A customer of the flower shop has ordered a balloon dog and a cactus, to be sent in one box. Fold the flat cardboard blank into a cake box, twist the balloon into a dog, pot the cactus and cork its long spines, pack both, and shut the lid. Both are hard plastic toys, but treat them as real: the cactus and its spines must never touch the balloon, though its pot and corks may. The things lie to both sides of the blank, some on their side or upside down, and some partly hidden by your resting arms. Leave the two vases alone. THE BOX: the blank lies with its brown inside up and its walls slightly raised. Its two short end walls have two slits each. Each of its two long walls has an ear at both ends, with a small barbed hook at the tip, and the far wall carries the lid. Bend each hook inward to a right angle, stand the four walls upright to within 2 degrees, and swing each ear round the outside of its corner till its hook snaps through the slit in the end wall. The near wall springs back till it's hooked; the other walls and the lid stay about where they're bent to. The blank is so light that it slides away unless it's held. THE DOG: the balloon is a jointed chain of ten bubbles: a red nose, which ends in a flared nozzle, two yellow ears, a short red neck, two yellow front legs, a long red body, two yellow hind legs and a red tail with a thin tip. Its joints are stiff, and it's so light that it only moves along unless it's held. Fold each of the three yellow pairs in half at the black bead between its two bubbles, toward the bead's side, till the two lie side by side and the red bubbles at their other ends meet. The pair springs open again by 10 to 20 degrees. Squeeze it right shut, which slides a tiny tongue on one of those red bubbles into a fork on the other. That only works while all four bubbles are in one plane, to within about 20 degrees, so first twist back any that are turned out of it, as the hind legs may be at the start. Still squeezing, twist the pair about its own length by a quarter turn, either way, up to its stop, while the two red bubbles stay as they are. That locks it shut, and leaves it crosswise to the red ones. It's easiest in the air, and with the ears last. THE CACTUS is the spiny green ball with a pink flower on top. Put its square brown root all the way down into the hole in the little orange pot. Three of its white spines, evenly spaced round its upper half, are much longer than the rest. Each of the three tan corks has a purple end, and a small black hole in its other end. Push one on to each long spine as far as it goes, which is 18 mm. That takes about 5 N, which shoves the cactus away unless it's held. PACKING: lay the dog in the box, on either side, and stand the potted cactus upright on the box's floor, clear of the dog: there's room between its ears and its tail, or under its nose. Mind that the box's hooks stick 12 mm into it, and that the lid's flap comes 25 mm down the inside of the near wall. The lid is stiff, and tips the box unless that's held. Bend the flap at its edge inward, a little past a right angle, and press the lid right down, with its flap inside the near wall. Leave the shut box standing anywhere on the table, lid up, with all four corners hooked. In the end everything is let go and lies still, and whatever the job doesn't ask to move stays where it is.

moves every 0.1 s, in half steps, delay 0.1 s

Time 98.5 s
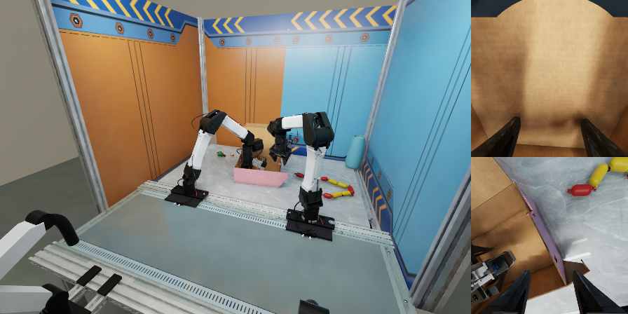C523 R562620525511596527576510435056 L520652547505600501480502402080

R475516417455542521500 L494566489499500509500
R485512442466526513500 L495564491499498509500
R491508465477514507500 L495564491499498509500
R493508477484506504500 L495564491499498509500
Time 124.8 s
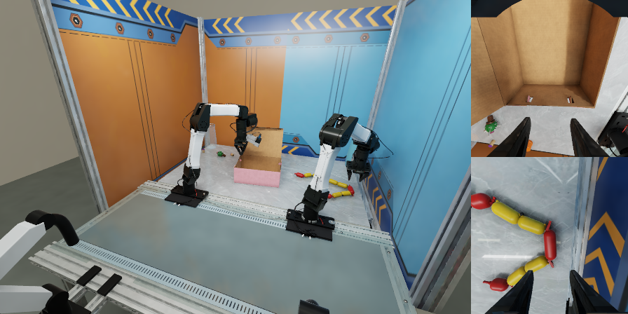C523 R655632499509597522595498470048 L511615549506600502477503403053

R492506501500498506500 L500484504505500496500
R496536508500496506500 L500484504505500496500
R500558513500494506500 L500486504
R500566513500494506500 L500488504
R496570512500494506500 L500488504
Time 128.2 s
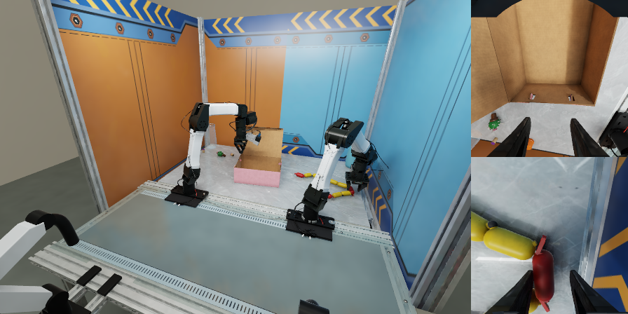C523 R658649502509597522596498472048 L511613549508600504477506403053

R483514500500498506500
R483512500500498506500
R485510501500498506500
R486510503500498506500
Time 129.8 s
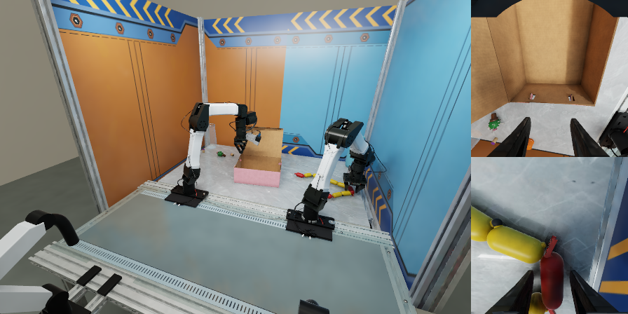C523 R656651503506597521596500473048 L511613549508600504477506403053

R499498498501500502460
R499498498501500502460
R499500498500500500473
R497500499500500500476
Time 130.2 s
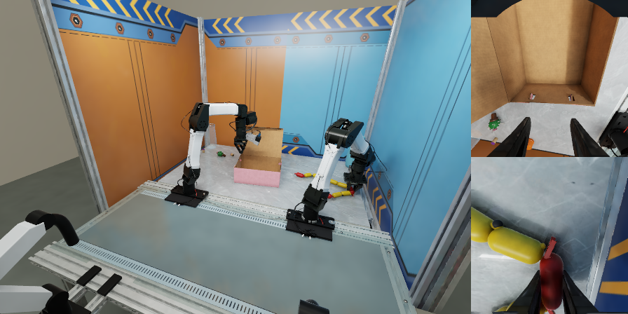C523 R656651503505597522596501473025 L511613549508600504477506403053

R499500498500500500476
R499500498500500500476
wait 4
R497452499 L511474485501494480500
R497404499 L523448470502490459500
R494360500503500501490 L532426454501484440500
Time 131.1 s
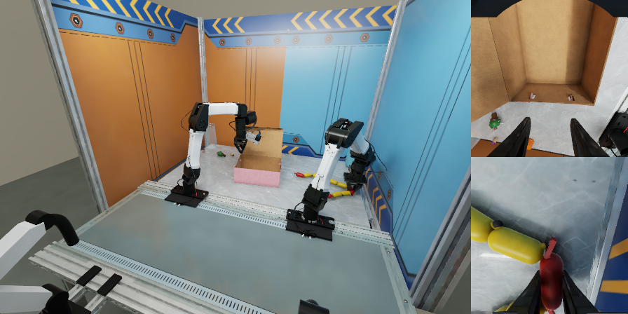C523 R656650503504598521596502473025 L511611549511599505478508403053

R490332502506500500490 L540420447498482432500
R452336499511498511490 L551426447495482429500
R419356494515498522490 L560432450493484430500
R376390493520496537490 L563432453492484428500
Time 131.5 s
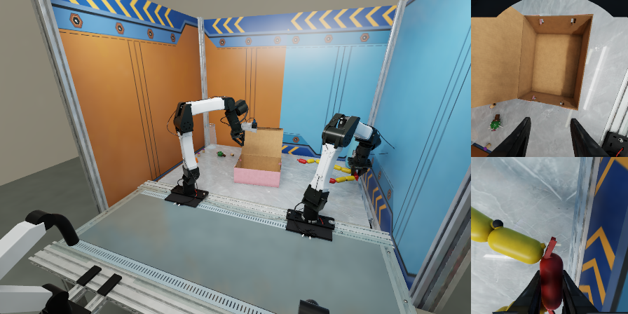C523 R657627505505597525596502474025 L512596541541591511490517402053

R351408500526496546490 L567424456493484426500
R336422508532496550490 L567416458495482423500
R328432513537496552490 L566408460496482420500
R322440515538496556490 L567402462496482420500
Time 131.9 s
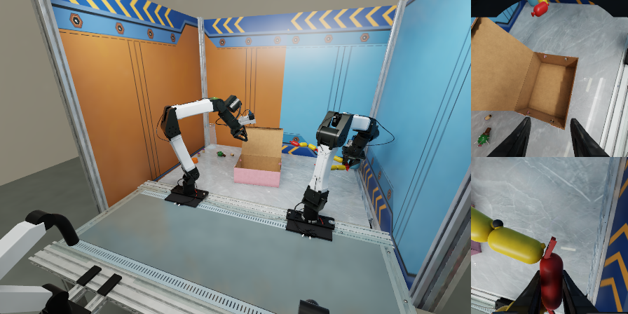C523 R640613504488592537595522477025 L516586532567573515504517402053

R325440518541496557490 L564398465498480420500
R331436521541496557490 L562394471500478419500
R333436522543496559490 L557390474499474417500
R335432521543496559490 L554386478499472417500
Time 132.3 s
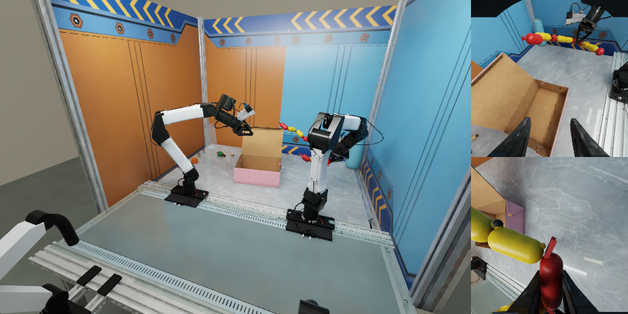C523 R616606506466579551587547486025 L522575522587546519514514402053

R337430521543498559490 L550378479497472413500
R341426521543498559490 L546376481497470413500
R346424523545498558490 L538372482497470412500
R353422525545498558490 L524396495497474430500
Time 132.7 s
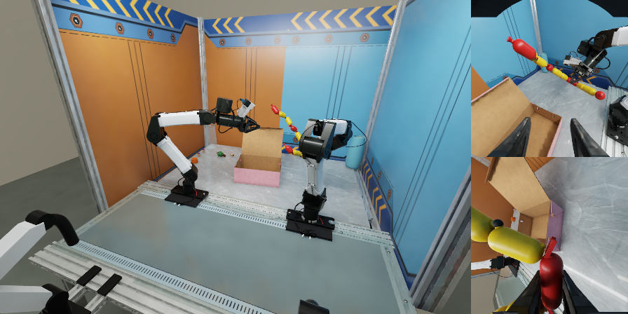C523 R590600507447558562573569498025 L529563514595516526525508403053

R359420529545498558490 L515426511496480450500
R367412533547498557490 L509458518495486470500
R373404537547500557490 L510480515496490482500
R374394539550504558490 L512494508498494488500
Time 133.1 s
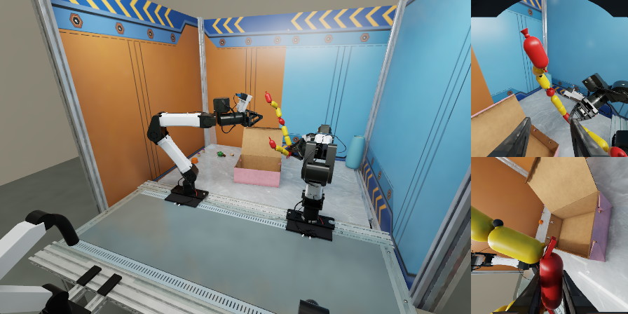C523 R567596507433532567553584513025 L530553513594495533534501406053

R369386538552508559490 L515500505498496490500
R371374538556514564490 L516500503499498492500
R377362537562520569490 L516504503498500494500
R430370535554526559490 L515504501498500494500
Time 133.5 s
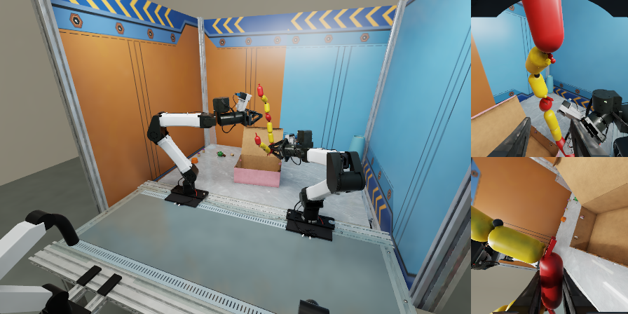C523 R543593508423511563534591526025 L530552513593494535535500406053

R479382529545528547490 L515504501498500494500
R520390520539528537490 L515504501498500494500
R529404510536524527490 L515504501498500494500
R522428502527516520490 L515504501
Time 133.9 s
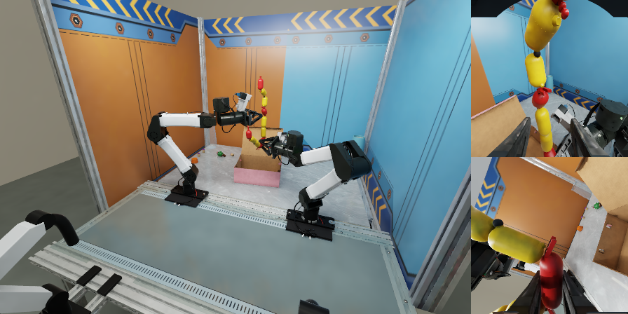C523 R534586512426494567522592533025 L530552513593494535535500406053

R516442498523510517490 L513504501
R516448496520508514490 L509500501
R512452493519506512490 L503494501
R511456494519506512490 L500492500
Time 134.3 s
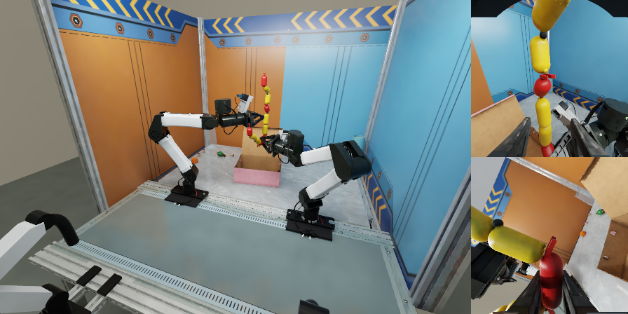C523 R535584513429490569521591535025 L532554513593493535535499406053

R511456494519506512490 L500494500
R511456494519506512490 L500496500
R511458494517506511490
R511458494517506511490
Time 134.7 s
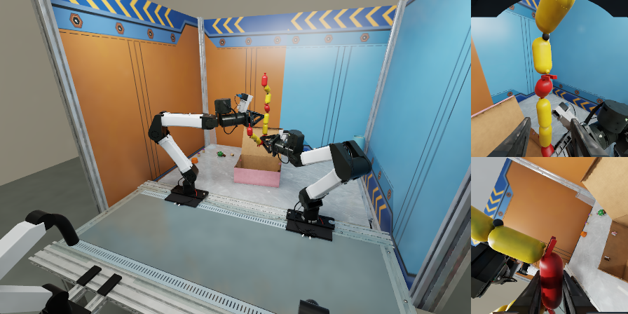C523 R535583513429489569520591536025 L532553513593493535535499406053

R511458494517506511490
R511460494517506511490
R511460494517506511490
R511458494517506511490
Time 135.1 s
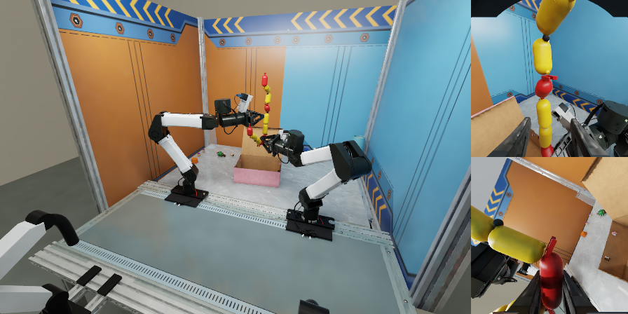C523 R535583513429489569520591536025 L532553513593492535535498406053

R511460494517506511490
R511460494517506511490
R511458494517506511490
R511458494517506511490
R511458494517506511490
R511460496517506511490
R511460494517506511490
R511462494516506509490
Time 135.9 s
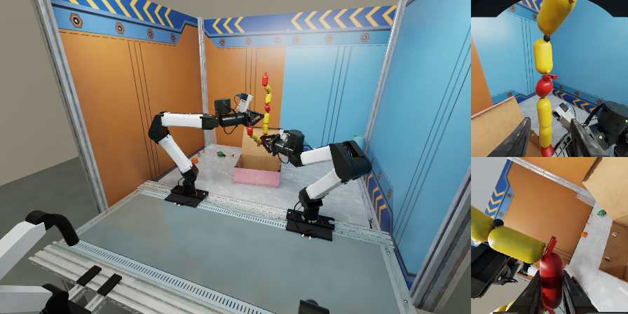C523 R535583513429488569520591536025 L532553514593491535535498406053

R509464495515506507490
R509464495515506507490
R509464495515504507490
R508464493515504507490
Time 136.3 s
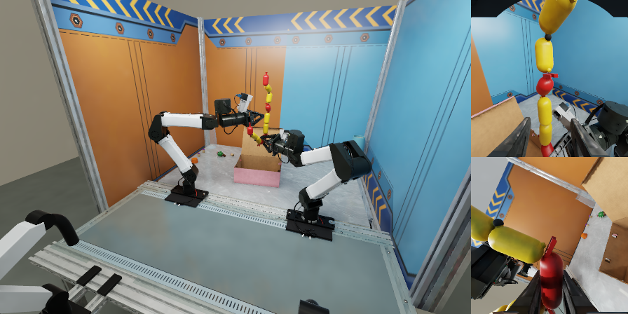C523 R535583513430487570520591536025 L532553514593491535535498406053

R508464493515504507490
R507464491515504507490
R508464493515504507490
R508466493515504507490
R508466493515504507490
R508468493515504507490
R506468493515504507490
R508468493515504507490
R508466493515504507490
R506466493515504507490
R506466493515504507490
R506466493515504507490
R506466493515502507490
R506466493515502507490
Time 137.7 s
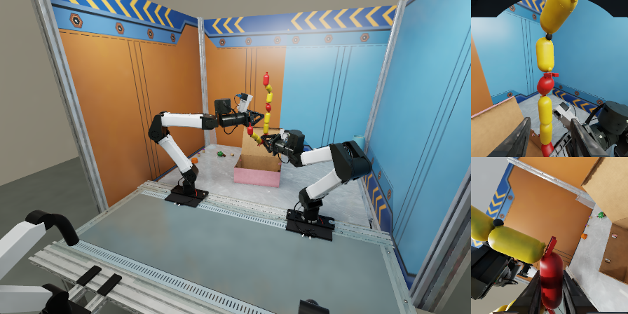C523 R536582513430487571520591536025 L532553514593491535535498406053

R506468493513502506490
R506472493513502506490
R506474493513502506490
R504474494511502507490
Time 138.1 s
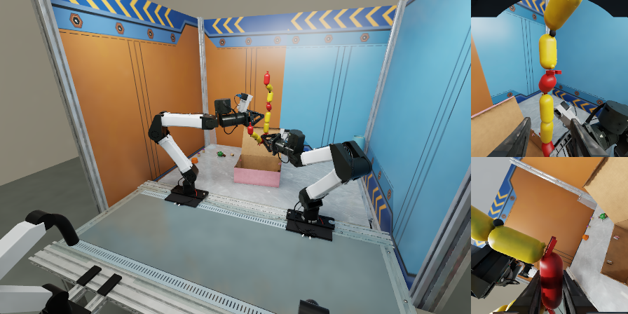C523 R536581513431485570519590538025 L532553514593491535535498406053

R504476494510502505490
R504476494510502505490
R504476494510502505490
R504476494510502505490
R504476494510502505490
R504476494510502505490
R505478496510502505490
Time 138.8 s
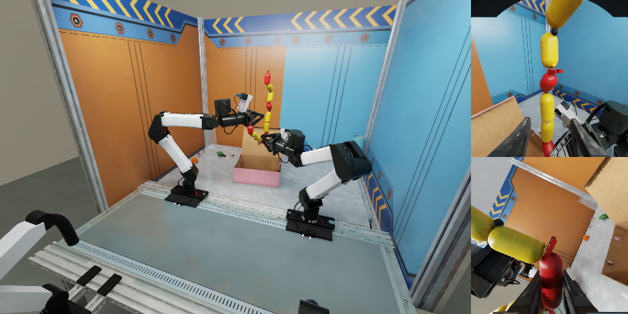C523 R536581513431484570519590539025 L532553514593491535535498406053

R503484497508502504490
R502492499
hold
hold
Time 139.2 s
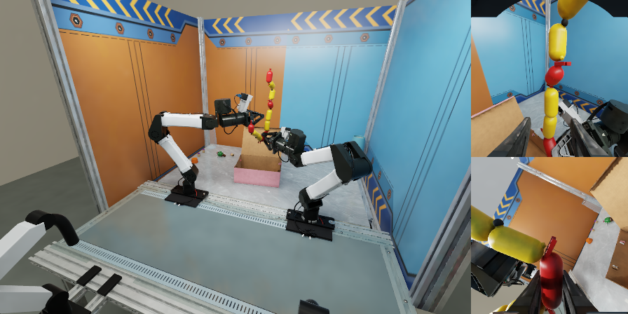C523 R536578513432481570518589542025 L532553514593491535535498406053

hold
hold
L520496507499508503500
L535494513500514504500
L544490514500520504500
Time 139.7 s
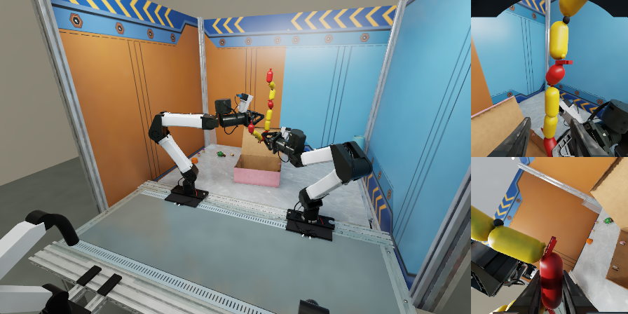C523 R536578513432480570518589542025 L533554515593493535535499406053

L537474503497524499500
L529464493498520494500
L522462490497516493500
L520466490499512492500
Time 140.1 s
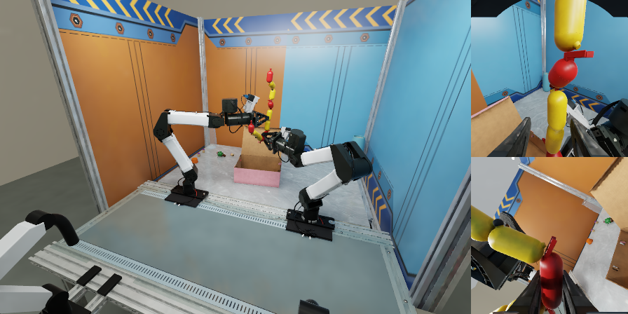C523 R536578513432480570518589542025 L539556518596497530530499404053

L518468496499508492500
L516466498499506492500
L515460501500504489500
L511456500500504489500
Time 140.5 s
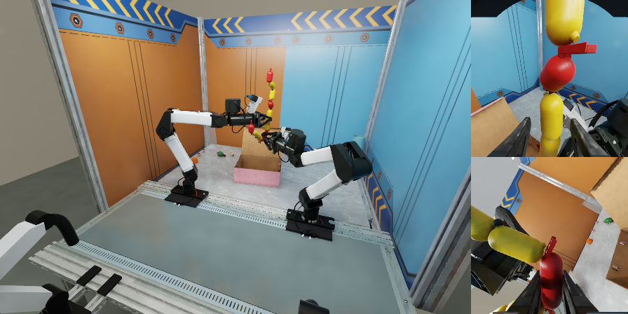C523 R536578513432480570518589542025 L543557517596500527527499404053

L504456500500504489500
L500454500500504487500
L497456499500504487500
L497460499500502489500
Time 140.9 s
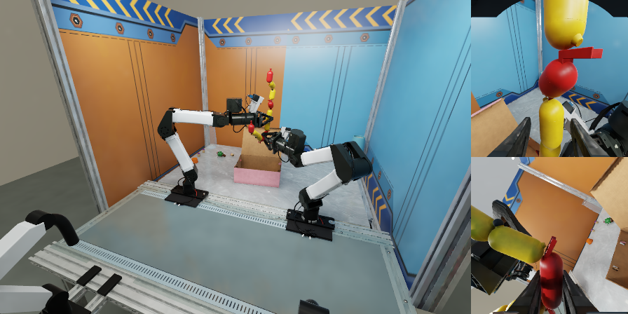C523 R536578513432480570518589542025 L544557518596500526526499404053

L497460497500502489500
L497460497500502489500
L497460497500502489500
L497460499500502489500
L497460499500502489500
L499466496500502489500
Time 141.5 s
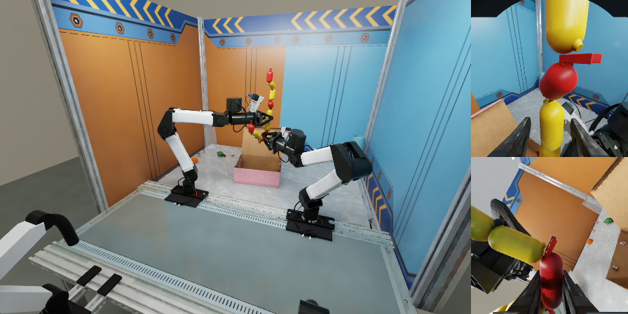C523 R536578513432480570518589542025 L544555518596499526526499404053

L499474498501502491500
L499476498501502491500
L499476498501502491500
L499476498502502493500
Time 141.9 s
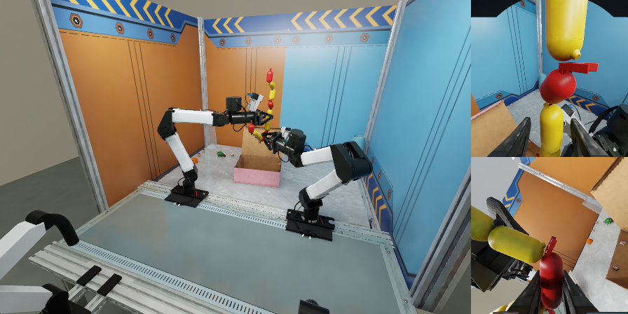C523 R536578513432480570518589542025 L544555518596498526526498404053

L499478498500502494500
L499478498500502494500
L499478498500502494500
L499478498500502494500
L499478498500502494500
L499480498500502494500
L499486498
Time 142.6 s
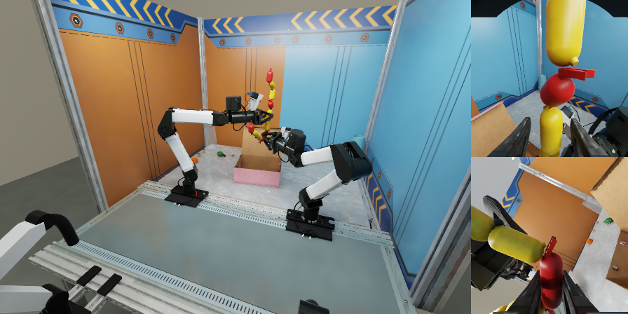C523 R536578513432480570518589542025 L544553518597496526526498403053

L500492500
L500494500
L500494500
L500494500
L500494500501500497460
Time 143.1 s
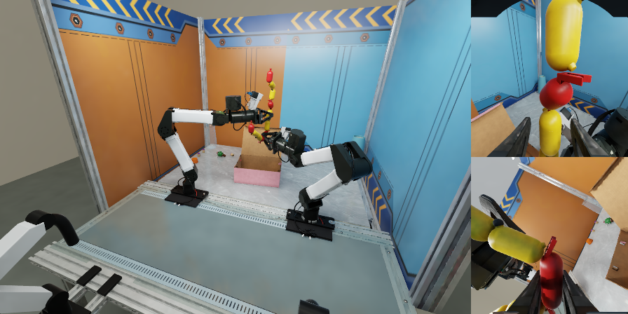C523 R536578513432480570518589542025 L544552518597496525525497403053

L500494500501500497460
L500496500501500497480
L500496500502500499488
L500496500502500499488
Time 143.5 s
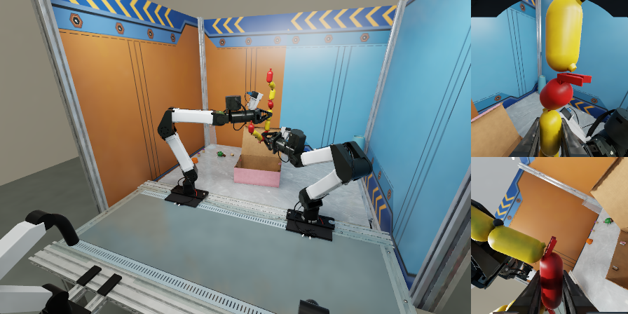C523 R536578513432480570518589542025 L544552518597496525525497403025

L500496500501500497488
R500500500514504486490 L493490494488502502490
R500500500527508471490 L485484489473502508490
R499500498540510459490 L478484481463504514490
R499502498546512453490 L471486481455504517490
R497504497549512448490 L467494480453504518490
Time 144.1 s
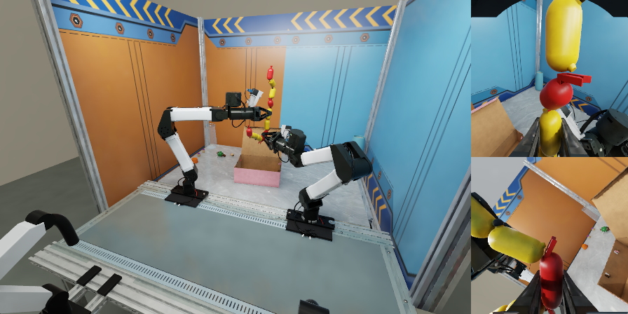C523 R537578513433479571529580552025 L543550516597503524524488404025

R497504497550512445490 L464500479451506518490
R497506497550512445490 L462506478452508520490
R496506495550512445490 L461512476453508522490
R494506496552512444490 L463518471453512524490
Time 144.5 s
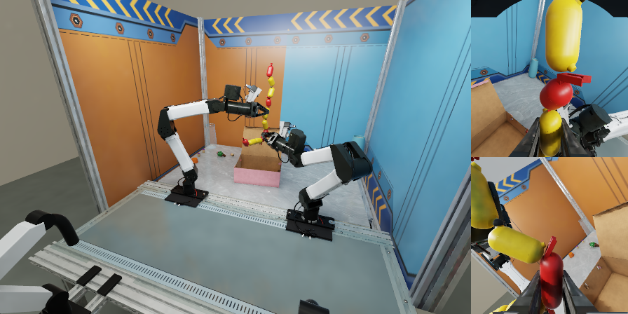C523 R537578513433478571550557565025 L539549513597517518523470408025

R497506497550512445490 L464524473454514526490
R497508497550512445490 L467532474455516528490
R497508497550512445490 L469536475456516529490
R495508498550512445490 L469542475458518531490
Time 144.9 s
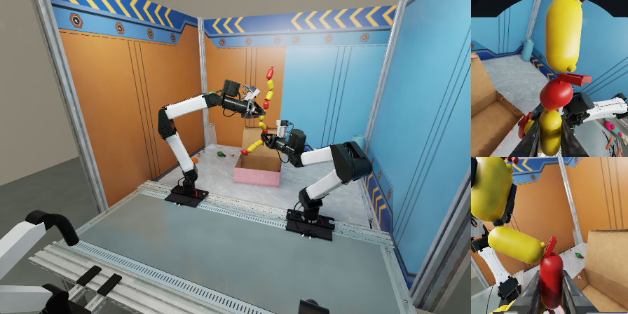C523 R537578513432478570566525571025 L534551509595531507522453414025

R494508496550512445490 L471548474460518534490
R494506496549512443490 L472552476462518536490
R497506497551512442490 L474556476465518537490
R497508497551512442490 L477564479466518540490
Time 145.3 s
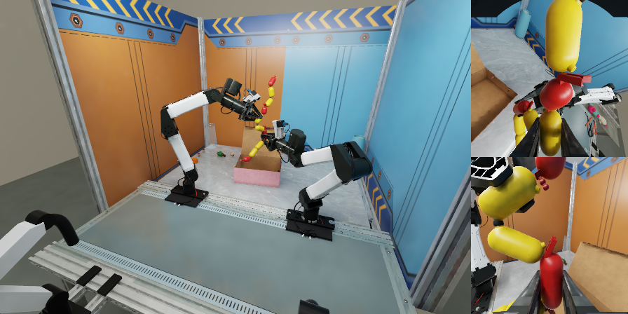C523 R537578513432478570573492568025 L531556507589545492523441422025

R495508498551512442490 L478566481467518542490
R494508496537508456490 L484552487476512533490
R495508498523504470490 L489538489485508523490
R497508499511502483490 L493524494493504511490
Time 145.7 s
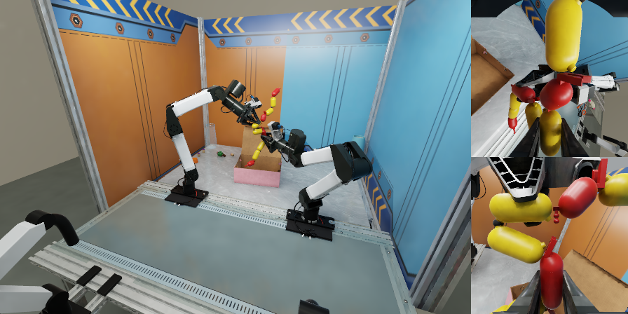C523 R537578513431479569571462559025 L528562505579557478527435429025

R497508499505500490490 L497516497496502508490
R497508499502500493490 L499512498498500505490
R497508499500500494490 L499512498
R498508501 L500510500
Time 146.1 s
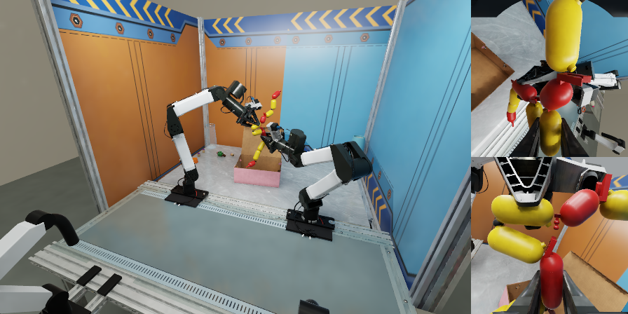C523 R537578513430479569570457557025 L528563504578558476528435430025

R498508501 L500510500
R498508501 L500510500
R497508499 L500510500
R498508501 L500510500
R498508501 L500510500
R498508501 L500508500
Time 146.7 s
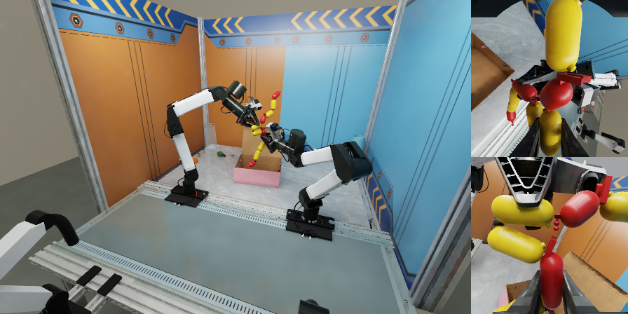C523 R537578513430479569569456557025 L528564504577559476528435430025

R498508501 L500508500
R498508501 L500508500
R498508501 L500508500
R498508501 L500508500
R498506501 L500506500
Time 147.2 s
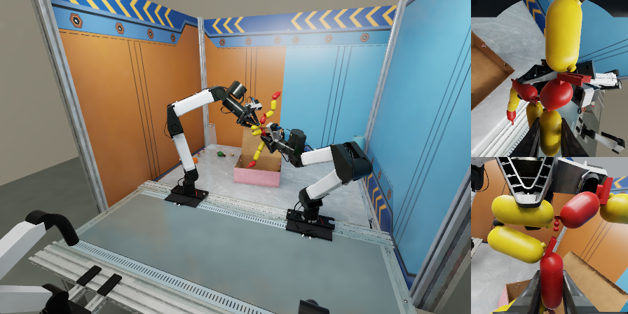C523 R537578513430479569569455557025 L527564504577559476528435430025

R498506501 L500506500
R498504501 L500504500
hold
hold
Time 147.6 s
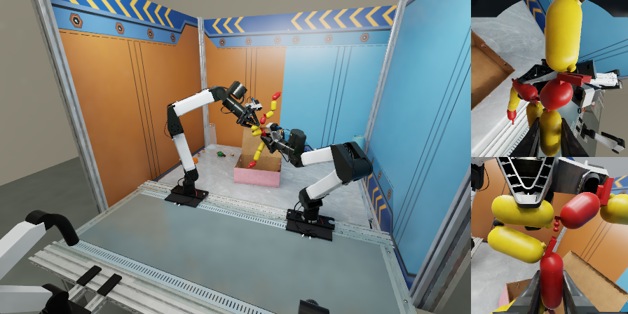C523 R537579513430480569569455557025 L528564504577559476529435430025

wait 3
L500502500498500501520
L500502500500500500520
L500502500500500500515
R502488499 L498504501
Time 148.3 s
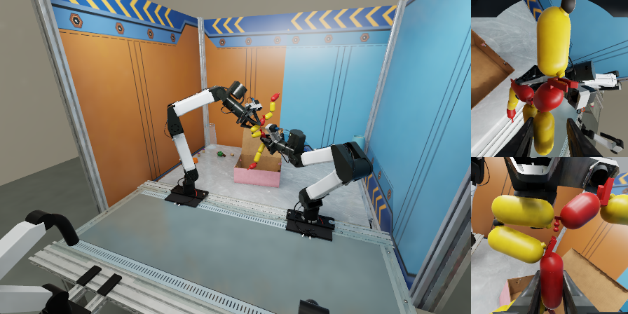C523 R536581513430483569568454558025 L528564504577559476529434431044

R502486499502498506490 L498504501
R502486499502498506490 L498504501
R502486499502500506490 L473486508
R502486499503500507490 L450466515
